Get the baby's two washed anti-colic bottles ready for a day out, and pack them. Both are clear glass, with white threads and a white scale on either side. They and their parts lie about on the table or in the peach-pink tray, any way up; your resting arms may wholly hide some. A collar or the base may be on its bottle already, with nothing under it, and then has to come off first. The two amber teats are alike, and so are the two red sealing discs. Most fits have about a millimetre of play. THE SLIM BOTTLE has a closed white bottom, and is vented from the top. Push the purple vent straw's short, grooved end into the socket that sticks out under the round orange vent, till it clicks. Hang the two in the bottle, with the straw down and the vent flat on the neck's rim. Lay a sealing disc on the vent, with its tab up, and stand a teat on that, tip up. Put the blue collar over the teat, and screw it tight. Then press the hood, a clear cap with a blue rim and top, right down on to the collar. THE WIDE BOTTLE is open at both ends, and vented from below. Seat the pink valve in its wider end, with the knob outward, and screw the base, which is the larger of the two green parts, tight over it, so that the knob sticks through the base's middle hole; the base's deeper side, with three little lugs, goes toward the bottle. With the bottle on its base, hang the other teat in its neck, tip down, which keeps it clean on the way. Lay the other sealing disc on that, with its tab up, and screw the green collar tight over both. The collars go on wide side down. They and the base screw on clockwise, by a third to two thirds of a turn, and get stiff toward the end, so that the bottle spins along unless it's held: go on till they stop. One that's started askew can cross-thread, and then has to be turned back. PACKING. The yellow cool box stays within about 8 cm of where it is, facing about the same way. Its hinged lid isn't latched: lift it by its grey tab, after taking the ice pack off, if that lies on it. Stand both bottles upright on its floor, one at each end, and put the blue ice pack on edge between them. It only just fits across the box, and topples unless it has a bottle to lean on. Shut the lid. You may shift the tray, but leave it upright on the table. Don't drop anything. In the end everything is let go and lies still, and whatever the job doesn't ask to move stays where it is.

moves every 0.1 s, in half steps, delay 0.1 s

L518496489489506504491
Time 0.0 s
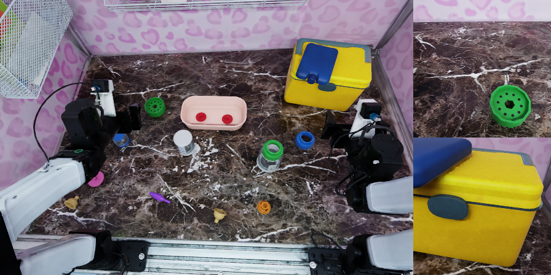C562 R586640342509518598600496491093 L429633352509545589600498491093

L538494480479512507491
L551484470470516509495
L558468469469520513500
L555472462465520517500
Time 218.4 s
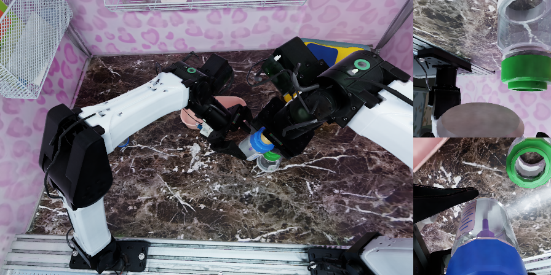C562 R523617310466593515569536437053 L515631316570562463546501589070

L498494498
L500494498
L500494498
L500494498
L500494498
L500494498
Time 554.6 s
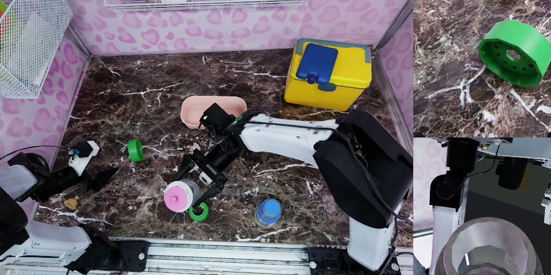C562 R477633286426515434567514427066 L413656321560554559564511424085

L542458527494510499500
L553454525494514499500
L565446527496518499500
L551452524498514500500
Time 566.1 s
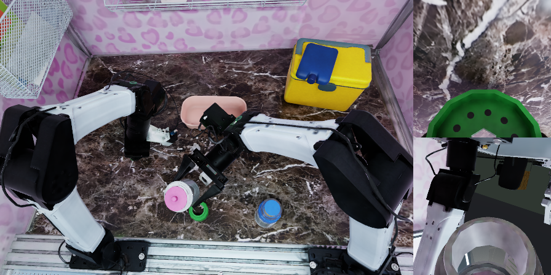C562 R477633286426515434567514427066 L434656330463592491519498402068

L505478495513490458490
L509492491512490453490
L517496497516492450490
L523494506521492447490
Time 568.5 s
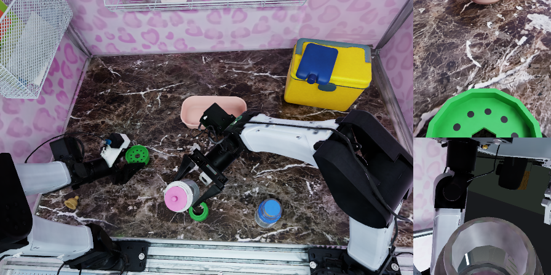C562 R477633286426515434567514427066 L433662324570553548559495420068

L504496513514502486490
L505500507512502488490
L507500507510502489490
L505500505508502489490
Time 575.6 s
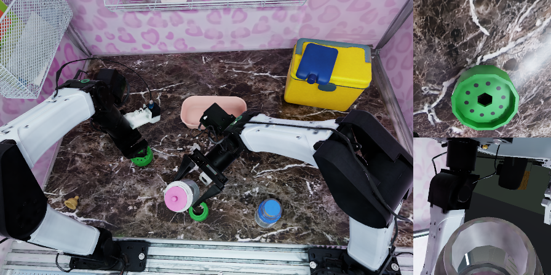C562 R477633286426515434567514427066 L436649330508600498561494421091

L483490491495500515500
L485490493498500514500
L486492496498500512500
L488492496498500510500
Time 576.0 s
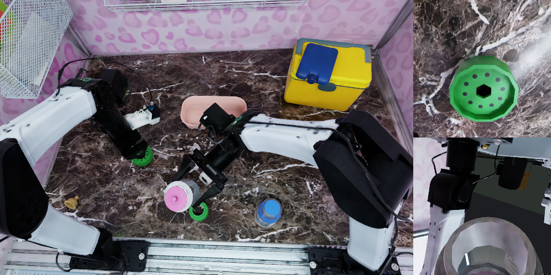C562 R477633286426515434567514427066 L435649329504600496562494421091

L492494499499500506500
L496496499
hold
hold
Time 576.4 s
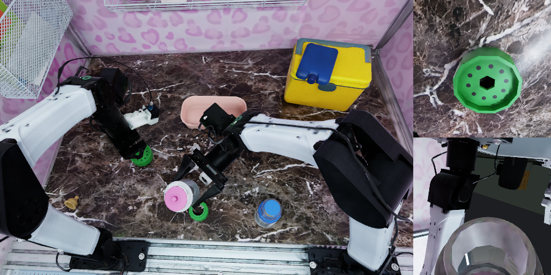C562 R477633286426515434567514427066 L434648329501600495562496421091

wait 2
L504524501
L508546501
L508564501
L506568499
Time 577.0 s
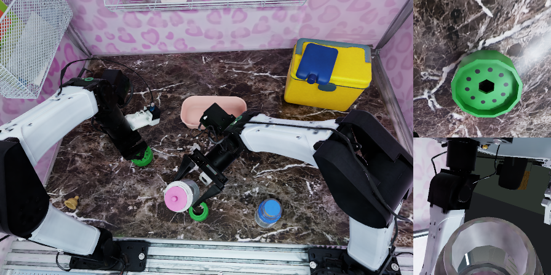C562 R477633286426515434567514427066 L435651328501600495562495421091

L503550505
L503540509
L503534509
L501534504
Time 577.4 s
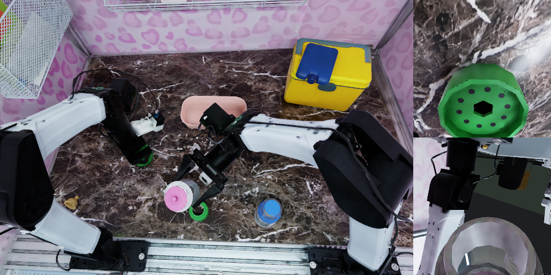C562 R477633286426515434567514427066 L435658328501600494562495421091

L500532500
L500530500
L500530498
L500530498
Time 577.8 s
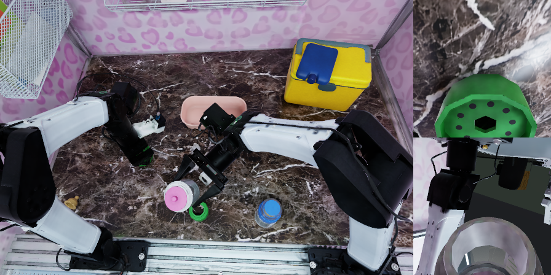C562 R477633286426515434567514427066 L435661329501600495562496421091

L500528498
L500526498
L499522496
L499516496
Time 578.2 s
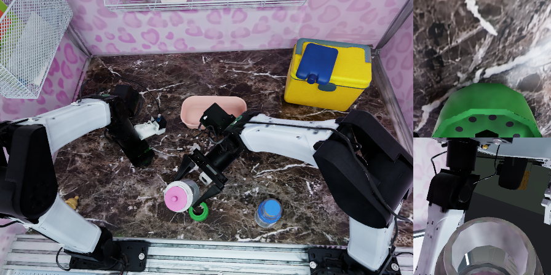C562 R477633286426515434567514427066 L435664329501600495562496421092

L499514496
L499512496
L499512494
L499512494
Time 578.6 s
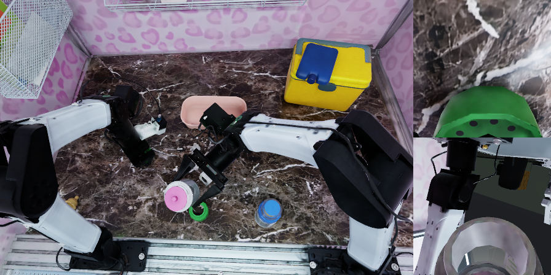C562 R477633286426515434567514427066 L435664329501600496562496421092

L499510494
L500506498
hold
hold
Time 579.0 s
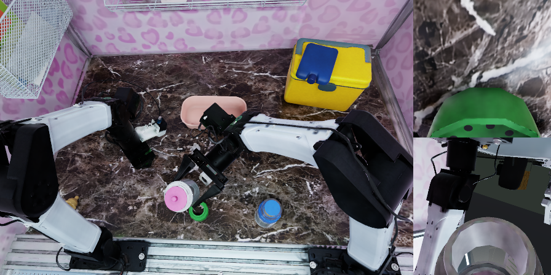C562 R477633286426515434567514427066 L435665328501600495562496421092

hold
L500500498500500500460
L500500498500500500460
L500500498500500500460
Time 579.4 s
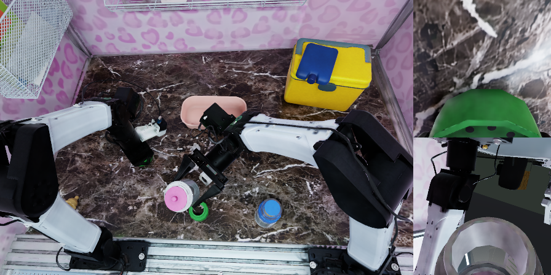C562 R477633286426515434567514427066 L435665329501600496562496421070

L500500498500500500460
L500500498500500500460
L500500498500500500460
hold
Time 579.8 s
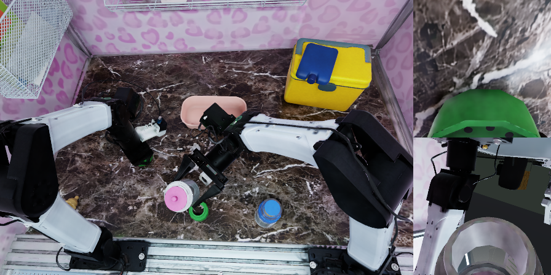C562 R477633286426515434567514427066 L435666328501600496562496421068

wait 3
L506474501502498500490
L510450504504494499490
L524424512511488498490
L536400526519480495490
L557386536528470490490
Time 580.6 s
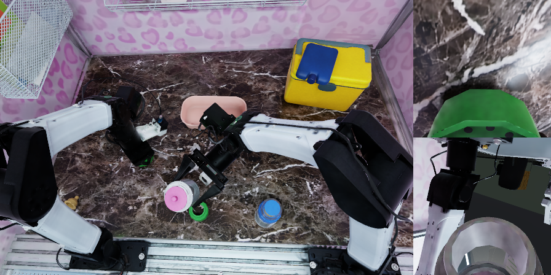C562 R477633286426515434567514427066 L438661328501600496564496423068

L566388533529464486490
L571390526527458482490
L573390522528454480490
L572386516528452474490
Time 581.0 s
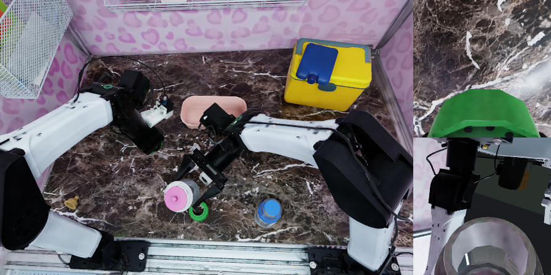C562 R477633286426515434567514427066 L448647332506599510574502433068

L573382512529452472490
L570378505526452466490
L568376503524452463490
L564376494522454461490
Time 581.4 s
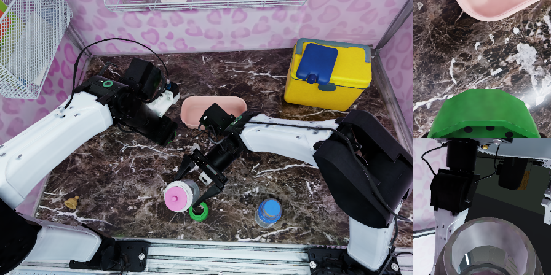C562 R477633286426515434567514427066 L461633331515596523586499448068

L563374488521456459490
L558374481517458456490
L554372478516458454490
L547372473514460452490
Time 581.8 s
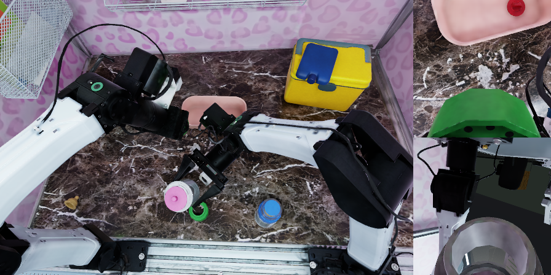C562 R477633286426515434567514427066 L471618327527590534592486464068

L544372469512460451490
L536372465508462449490
L532372463507464446490
L525376459503466446490
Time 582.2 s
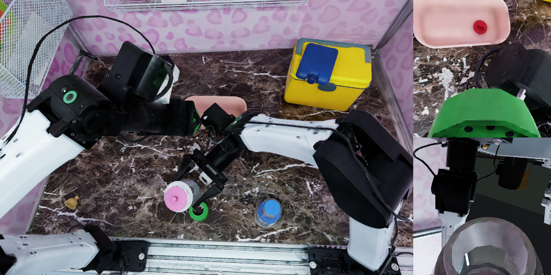C562 R477633286426515434567514427066 L479603320540582541592466478068

L523376455501468445490
L518378452497470445490
L512378449495472444490
L504382448493474444490
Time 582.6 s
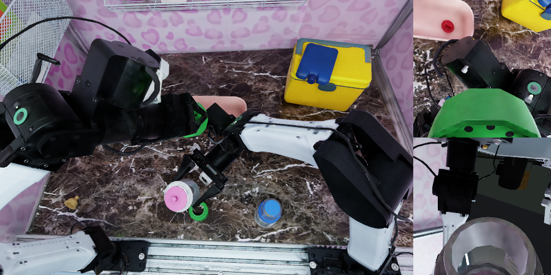C562 R477633286426515434567514427066 L484590311553572545583445490068

L498382447491476444490
L494390448489478445490
L490396448486478447490
L488430451484482461490
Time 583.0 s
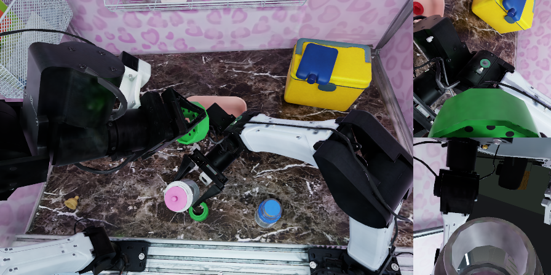C562 R477633286426515434567514427066 L485577301565561545567426502068

L487458455484484475490
L483502465487486494490
L484534473489488508490
L482540483492490513490
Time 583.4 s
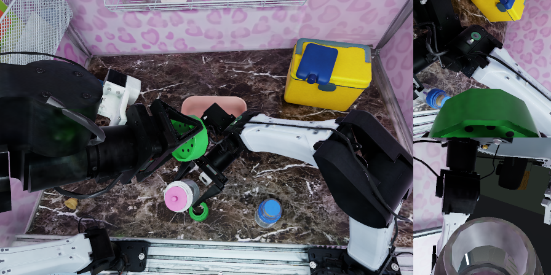C562 R477633286426515434567514427066 L485576293568560541561422513068

L478552488495490519490
L476554488498492524490
L476560486500494526490
L470560485501496529490
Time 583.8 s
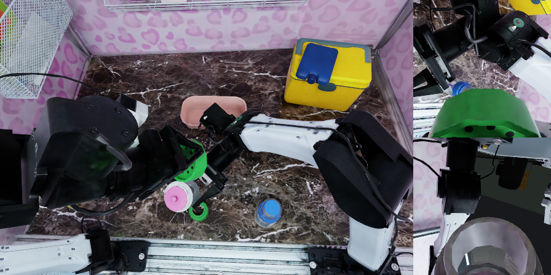C562 R477633286426515434567514427066 L483587288559571538571432518068

L466562486503496531490
L465554490505496529490
L461552490507498530490
L461548494507498530490
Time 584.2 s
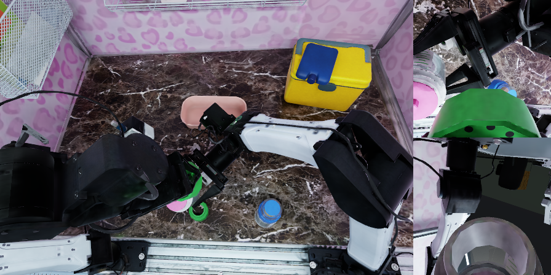C562 R477633286426515434567514427066 L480599284546582535582446518068

L461544494510498528490
L469524501509498520490
L473518504510498516490
L475512506510498514490
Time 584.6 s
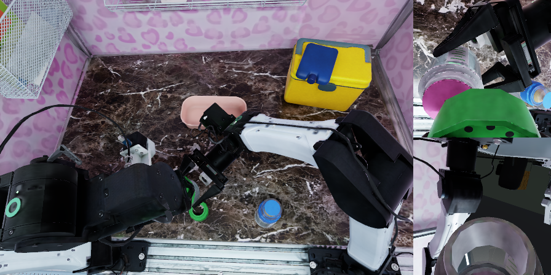C562 R477633286426515434567514427066 L476607280535587534589458516068

L475516504510498514490
L477510504510498514490
L479506507509498509490
L482502509509498508490
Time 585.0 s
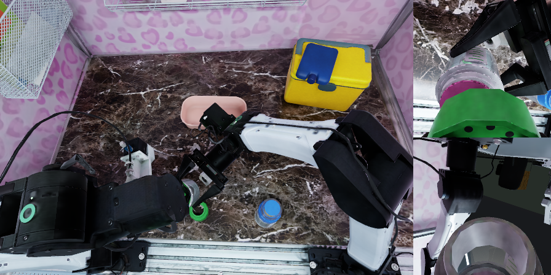C562 R477633286426515434567514427066 L474610279529589535592464515068

L482502509509498508490
L483502507509500508490
L483502507509500509490
L485498508509498508490
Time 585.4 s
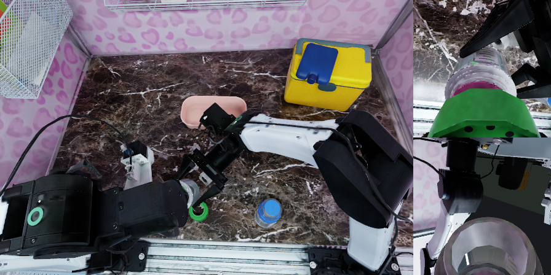C562 R477633286426515434567514427066 L472613279525590535594468515068

L488494510509498506490
L490492511508498503490
L492492513508498501490
L492492511508498501490
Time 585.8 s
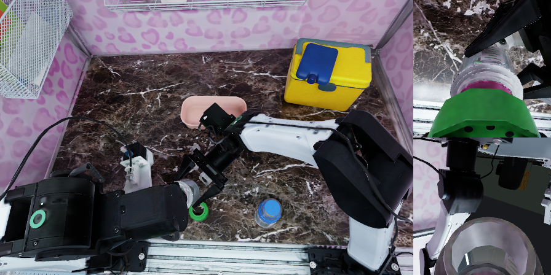C562 R477633286426515434567514427066 L472613278524590536594469514068

L492492511508498501490
L492490509506498501490
L495492507
L497492504
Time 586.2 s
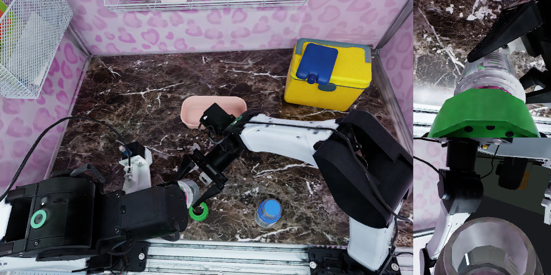C562 R477633286426515434567514427066 L471613279522590538594470514068

L502492502
L502492500
L502492500
L502494500
